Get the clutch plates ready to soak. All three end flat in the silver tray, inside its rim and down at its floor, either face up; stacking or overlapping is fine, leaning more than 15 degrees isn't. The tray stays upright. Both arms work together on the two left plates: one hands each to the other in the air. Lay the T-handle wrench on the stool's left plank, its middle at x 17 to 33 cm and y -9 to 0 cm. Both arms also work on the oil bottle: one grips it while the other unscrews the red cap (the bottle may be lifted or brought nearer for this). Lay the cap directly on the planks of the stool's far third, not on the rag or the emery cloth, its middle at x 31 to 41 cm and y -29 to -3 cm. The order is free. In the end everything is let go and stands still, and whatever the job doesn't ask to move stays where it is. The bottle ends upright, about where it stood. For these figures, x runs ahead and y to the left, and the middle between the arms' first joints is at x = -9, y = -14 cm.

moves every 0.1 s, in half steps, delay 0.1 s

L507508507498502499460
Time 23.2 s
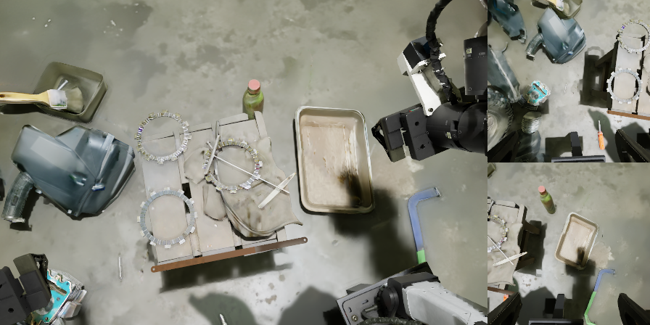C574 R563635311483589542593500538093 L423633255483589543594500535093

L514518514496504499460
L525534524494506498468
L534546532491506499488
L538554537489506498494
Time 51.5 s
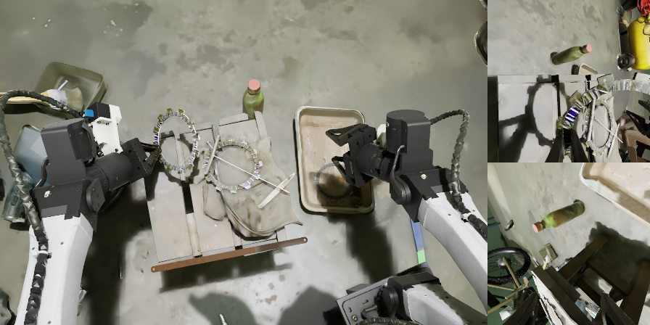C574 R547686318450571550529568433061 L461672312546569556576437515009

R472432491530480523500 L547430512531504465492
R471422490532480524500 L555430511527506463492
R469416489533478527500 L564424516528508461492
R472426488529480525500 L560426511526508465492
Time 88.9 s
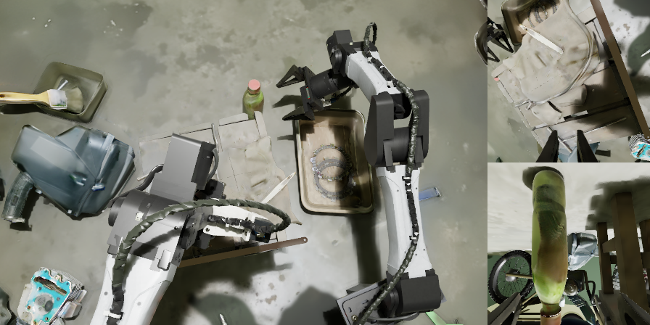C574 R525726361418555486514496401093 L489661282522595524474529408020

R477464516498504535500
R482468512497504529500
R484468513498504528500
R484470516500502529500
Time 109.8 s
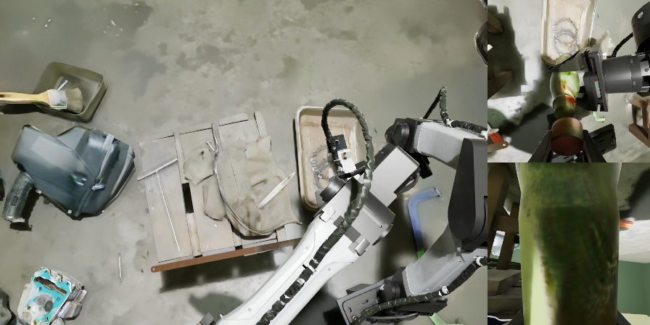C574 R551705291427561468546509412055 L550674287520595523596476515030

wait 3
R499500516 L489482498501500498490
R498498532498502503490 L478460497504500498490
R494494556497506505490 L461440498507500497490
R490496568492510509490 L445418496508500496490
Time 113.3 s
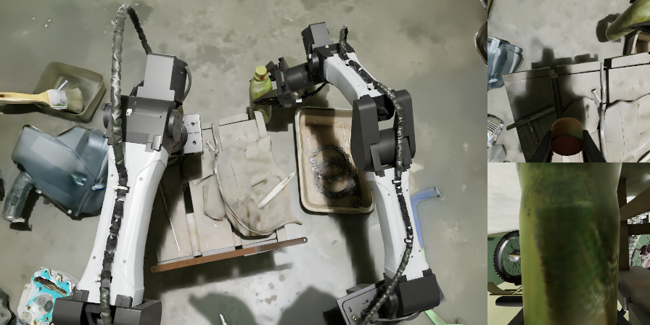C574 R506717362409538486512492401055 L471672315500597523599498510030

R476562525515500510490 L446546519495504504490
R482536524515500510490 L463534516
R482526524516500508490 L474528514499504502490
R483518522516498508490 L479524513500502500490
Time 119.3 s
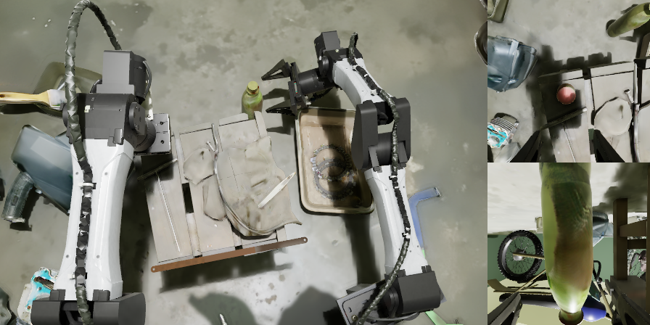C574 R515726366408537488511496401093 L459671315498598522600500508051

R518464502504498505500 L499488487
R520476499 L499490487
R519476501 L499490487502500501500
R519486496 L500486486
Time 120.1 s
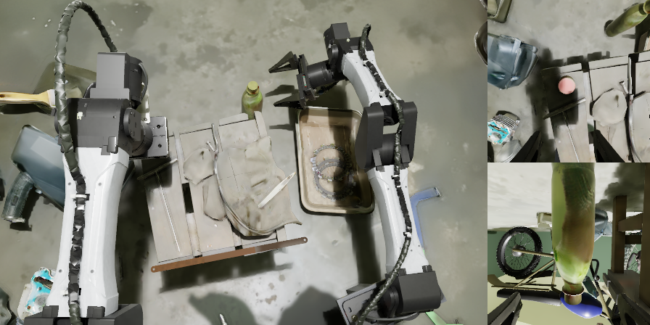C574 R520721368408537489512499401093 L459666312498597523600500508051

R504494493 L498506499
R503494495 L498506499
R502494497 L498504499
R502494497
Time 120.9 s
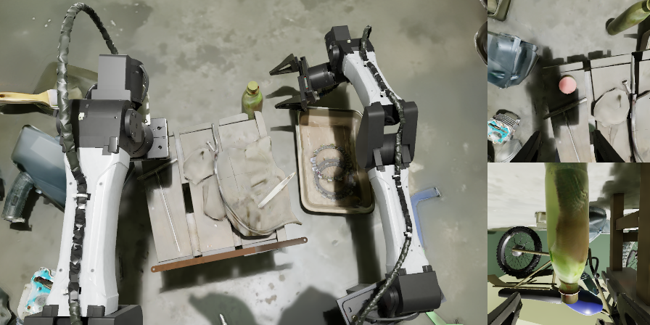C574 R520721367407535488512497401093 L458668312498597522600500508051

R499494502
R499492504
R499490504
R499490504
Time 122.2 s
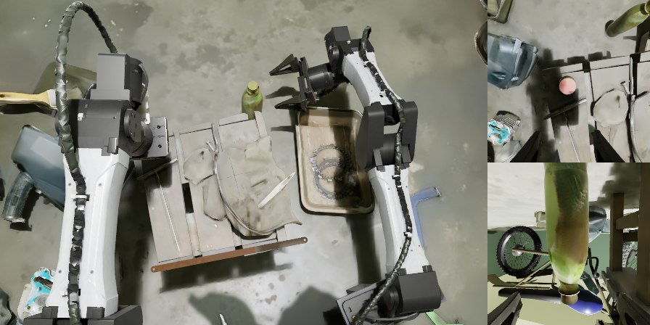C574 R520721367407535488512497401093 L458667312498597523600500508051

R499494502
hold
hold
hold
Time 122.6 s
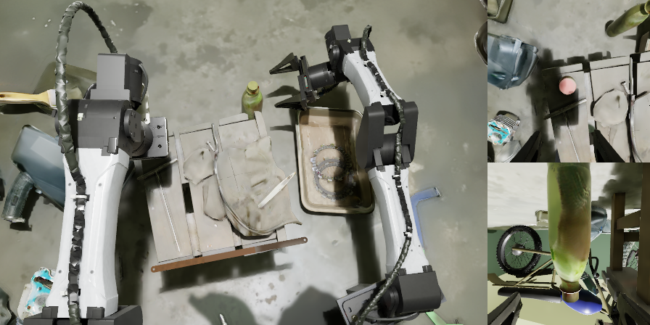C574 R520720367407535488512498401093 L458667312498597523600500508051

hold
hold
hold
hold
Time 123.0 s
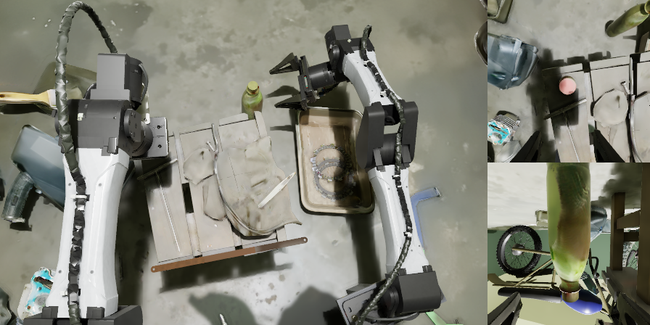C574 R520720367407535488512498401093 L458667312498597523600500508051

hold
hold
hold
hold
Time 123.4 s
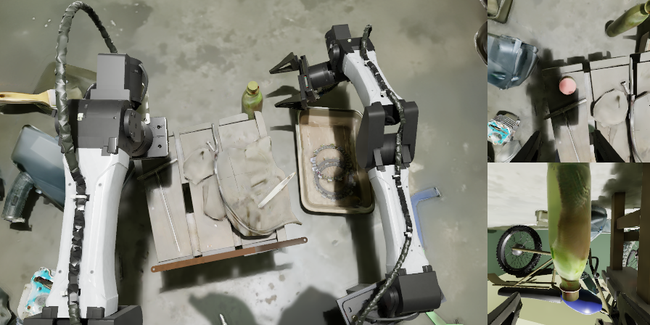C574 R520720367407535488512498401093 L458667312498597523600500508051

hold
hold
hold
hold
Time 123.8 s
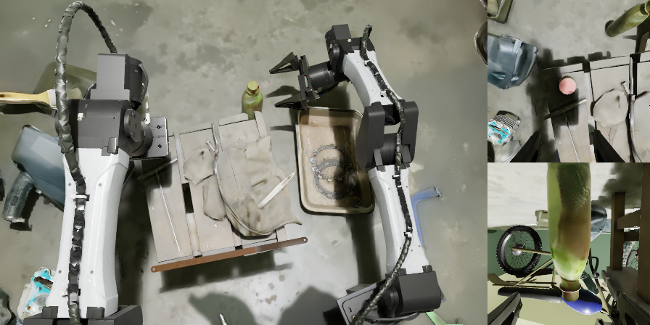C574 R520720367407535488512498401093 L458667312498597523600500508051

done
